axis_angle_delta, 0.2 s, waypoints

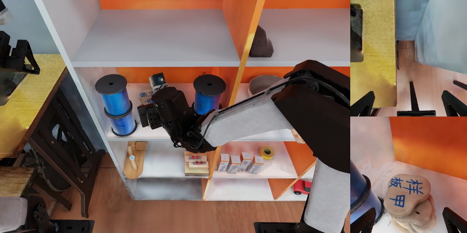R 353 57 409, 84 39 -36, 42 -91 -1, 95. L 270 352 596, 46 -1 -89, -2 -100 0, 95. Camera -93 -10 862, 65 2 -76, 1 -100 -1

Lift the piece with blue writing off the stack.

right position: 2.0 1.0 -0.6; rotation: -0.78 0.51 0.35 0.9
